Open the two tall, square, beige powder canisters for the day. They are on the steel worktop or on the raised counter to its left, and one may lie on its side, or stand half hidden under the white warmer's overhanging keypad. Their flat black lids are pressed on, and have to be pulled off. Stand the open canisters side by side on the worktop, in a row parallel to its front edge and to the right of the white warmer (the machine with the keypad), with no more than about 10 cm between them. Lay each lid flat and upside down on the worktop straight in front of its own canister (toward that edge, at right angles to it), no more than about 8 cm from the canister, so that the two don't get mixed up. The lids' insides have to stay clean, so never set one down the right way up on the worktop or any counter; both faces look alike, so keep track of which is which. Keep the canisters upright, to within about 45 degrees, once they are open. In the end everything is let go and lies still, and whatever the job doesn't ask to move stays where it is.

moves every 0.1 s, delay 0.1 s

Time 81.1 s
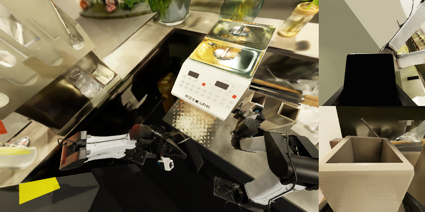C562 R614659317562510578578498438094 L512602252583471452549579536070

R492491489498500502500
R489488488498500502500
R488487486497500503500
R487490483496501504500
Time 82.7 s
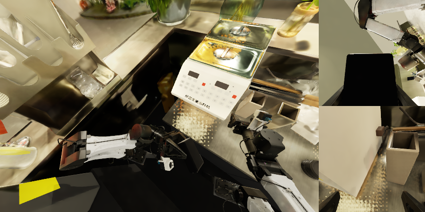C562 R586644297518539591595518474094 L512602252583471452549579536070

R464492480491483512500
R468489481494485510500
R467482479495484511500
R465483476493483511500
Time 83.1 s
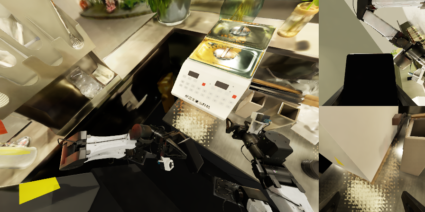C562 R576641291498546589595527488094 L512602252583471452549579536070

R466484476493484511500
R461477471493482512500
R456474466491480513500
R452468460489477514500
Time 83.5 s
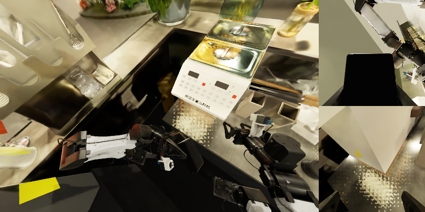C562 R569635286482549585593536499094 L512602252583471452549579536070

R449464455488475515500
R450465450487475516500
R450467446485474515500
R451466443485474515500
